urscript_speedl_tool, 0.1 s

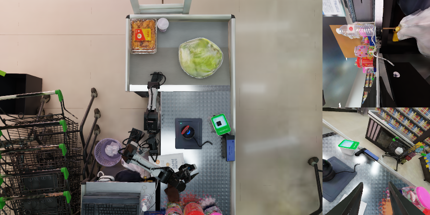R 182 1675 -355, 85 48 23, 44 -39 -81, 54. L -83 1970 -351, 12 4 -99, 0 100 4, 5. Camera 1976, -2 100 2, 100 2 0

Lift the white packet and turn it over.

speedl(in_tool([0.095, -0.008, 0.027, 0.01, 0.59, -0.86]), a=5) # right
rq_move(106) # right
speedl(in_tool([0.001, -0.004, -0.003, 0.00, 0.00, 0.00]), a=5) # left
rq_move(255) # left
